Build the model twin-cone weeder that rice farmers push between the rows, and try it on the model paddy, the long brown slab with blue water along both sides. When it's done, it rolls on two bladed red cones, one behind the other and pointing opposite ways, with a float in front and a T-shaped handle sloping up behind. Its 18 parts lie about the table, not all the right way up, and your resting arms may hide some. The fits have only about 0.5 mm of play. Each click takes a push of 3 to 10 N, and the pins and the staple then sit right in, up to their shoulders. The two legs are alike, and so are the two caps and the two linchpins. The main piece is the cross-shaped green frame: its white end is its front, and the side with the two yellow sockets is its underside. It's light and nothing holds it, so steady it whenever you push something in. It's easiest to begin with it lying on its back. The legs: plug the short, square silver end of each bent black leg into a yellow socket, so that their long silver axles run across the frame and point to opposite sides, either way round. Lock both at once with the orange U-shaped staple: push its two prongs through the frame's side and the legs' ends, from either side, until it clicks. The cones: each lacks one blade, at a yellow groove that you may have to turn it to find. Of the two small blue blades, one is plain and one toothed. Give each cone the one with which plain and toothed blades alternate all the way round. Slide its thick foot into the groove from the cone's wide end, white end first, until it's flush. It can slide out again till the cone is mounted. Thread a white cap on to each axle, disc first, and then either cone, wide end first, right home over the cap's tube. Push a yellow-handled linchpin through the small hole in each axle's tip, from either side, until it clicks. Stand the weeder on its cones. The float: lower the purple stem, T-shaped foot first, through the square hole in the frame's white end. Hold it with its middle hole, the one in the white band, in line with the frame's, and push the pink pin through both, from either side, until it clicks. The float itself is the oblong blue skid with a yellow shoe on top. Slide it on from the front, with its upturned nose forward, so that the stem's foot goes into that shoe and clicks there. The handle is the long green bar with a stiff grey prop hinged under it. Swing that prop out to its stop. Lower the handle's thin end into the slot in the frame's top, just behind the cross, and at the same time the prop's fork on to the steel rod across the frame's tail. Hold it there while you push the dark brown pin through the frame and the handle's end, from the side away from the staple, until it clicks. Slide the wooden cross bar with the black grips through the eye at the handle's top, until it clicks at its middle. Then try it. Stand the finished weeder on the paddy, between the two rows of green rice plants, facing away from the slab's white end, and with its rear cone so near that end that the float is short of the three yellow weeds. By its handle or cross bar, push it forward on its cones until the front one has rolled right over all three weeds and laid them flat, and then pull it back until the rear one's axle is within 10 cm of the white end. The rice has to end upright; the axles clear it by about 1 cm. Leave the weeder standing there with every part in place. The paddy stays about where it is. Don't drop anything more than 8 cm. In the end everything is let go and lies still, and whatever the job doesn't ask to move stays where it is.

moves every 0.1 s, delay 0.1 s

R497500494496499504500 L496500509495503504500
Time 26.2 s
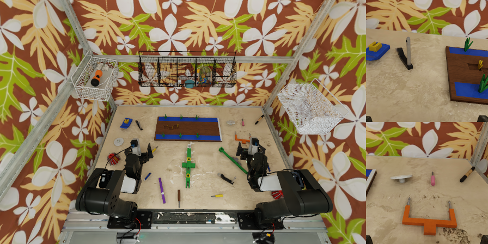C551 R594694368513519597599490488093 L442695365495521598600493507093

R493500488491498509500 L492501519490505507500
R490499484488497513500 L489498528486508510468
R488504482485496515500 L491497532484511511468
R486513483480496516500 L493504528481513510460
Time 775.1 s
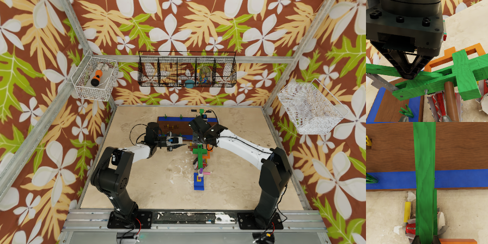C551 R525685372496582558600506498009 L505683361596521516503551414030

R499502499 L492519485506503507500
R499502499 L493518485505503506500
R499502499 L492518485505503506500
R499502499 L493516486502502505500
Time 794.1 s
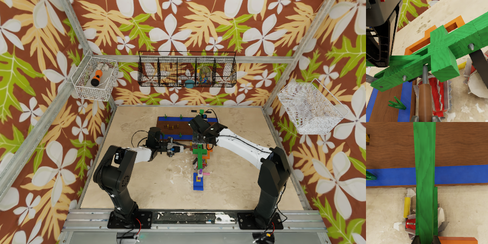C551 R525685371497583555600506497009 L505692359595527516497559419013

R501487501505500501492
R501487501505500501492
R501487501505500501492
R501487501505500501492
R500487501505500501492
R499490502504500501492
R499496503 L500500497
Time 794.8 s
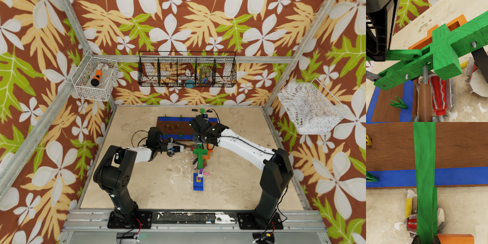C551 R526681371496581558600507497009 L505692360595528517497560420013

R498501503 L500500497
R498503503 L500500497
R498503503 L500500497
R498503503 L500500497
R498503503 L500500497
R498503503 L500500497
R498503503 L500500497
R499503503 L500500497
R499503503 L500500497
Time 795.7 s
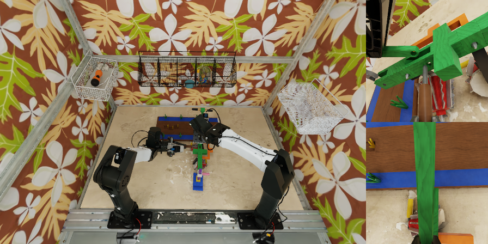C551 R525681371496581558600507497009 L505692360595528517497560420013

R499503503 L500500497
R499503502 L500500497
R499503502 L500500497
R499504502 L500500497
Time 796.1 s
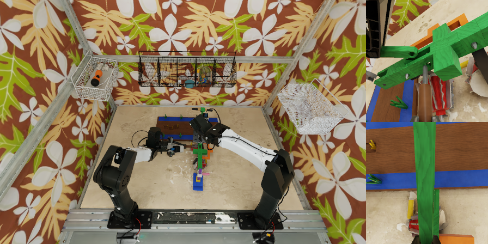C551 R525681371496581559600507497009 L505692360595528517497560420013

R499504502 L500500497
R499504502 L501500498
R499504502
R499504502
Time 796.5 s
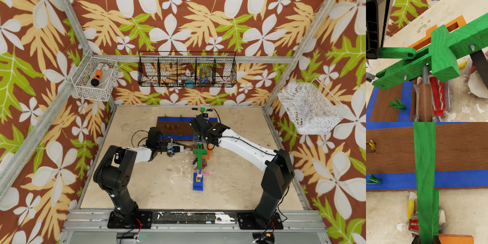C551 R525681371496581559600507497009 L505692359595527516497559419013

R499504502
R500504501
R500504501
R500504501
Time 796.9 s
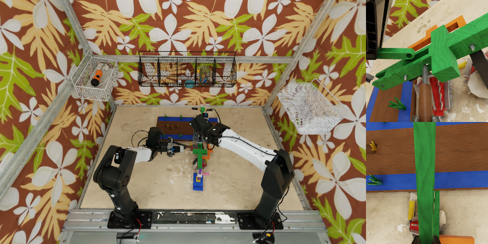C551 R525681371496580559600508497009 L505692359595527516497559419013

R500503499499502497492 L497500499
R500502498499503496492 L496500498
R500502496499504495492 L495500497
R500501496498505495492 L494500496
R502502498498505496492 L494500496
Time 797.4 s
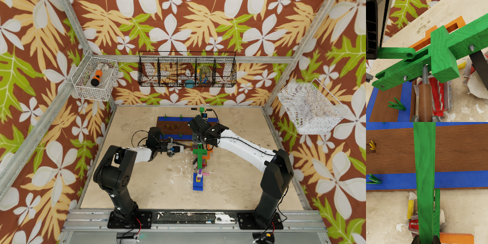C551 R524680370499580560600504497009 L505692359595527516496559419013

R503503499498505497492 L495500496
R504504500498504498492 L496500496
R502504500498503498492 L496499496
R501504500498503499492 L496499496
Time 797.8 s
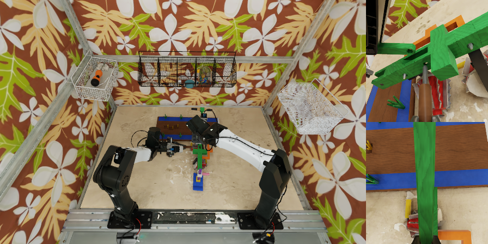C551 R525680370501580560600502495009 L505692359595527515497558419013

R500504501498502499492 L496499496
R500504501 L497499496
R500504501 L497500496
R500503501 L497499497
R500503501 L497499497
R500503501 L497499497
R500504501 L497499497
R500504501 L497499497
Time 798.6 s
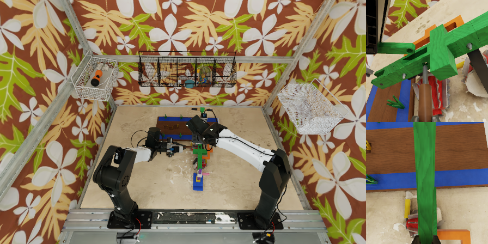C551 R525680370502580560600502494009 L505692359595527515496558419013

R500504500 L497499497
R501503500 L497499497
R501502500 L497499497
R501502500 L498500498
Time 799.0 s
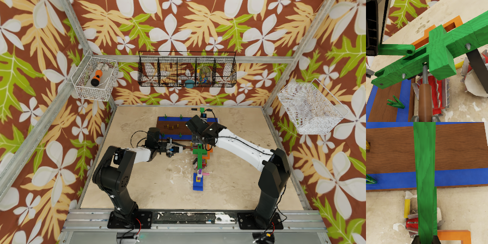C551 R525680370502580559600501494009 L504692358595527516496559419013

R500502500
hold
R500502500
hold
R500502501
R500502500
R500502501
R500502500
R500504500
R500506499
R500508498
R499510498
R499510498
R500509498
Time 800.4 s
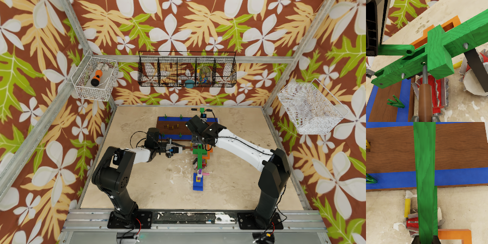C551 R525680370502581559600502494009 L504692358595527516496559419013

R501508499
R501508499
R501508499
R501508500
R501508500
R501508499
R501508499
R501508499
R501507499
R501507500
R501507500
R501506500
